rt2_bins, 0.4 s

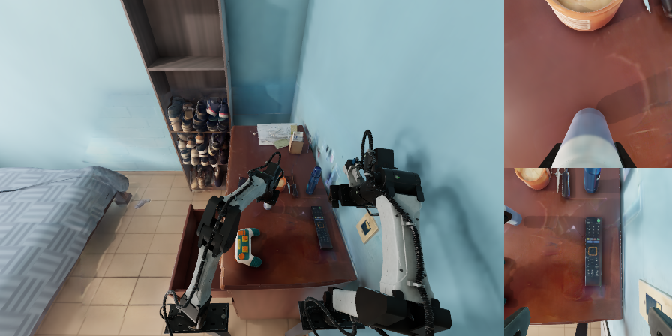R 270 -274 305, 45 1 -89, -3 -100 -2, 94. L 430 -42 83, 31 -16 -94, -44 -90 1, 39. Camera -96 43 839, 70 -1 -72, -2 -100 0

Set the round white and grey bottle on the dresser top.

0 128 128 128 128 128 128 0 126 129 124 129 130 128 178
